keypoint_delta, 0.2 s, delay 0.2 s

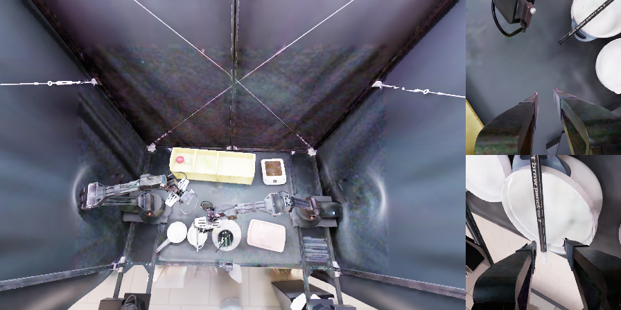R -158 1152 76, -44 83 -35, 87 49 7, 23. L -232 1032 230, 33 93 -19, -51 0 -86, 14. Camera 1248, 2 90 44, 100 -2 0

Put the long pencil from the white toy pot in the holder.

R495507491489494505494502508 L500500500502500504497500496
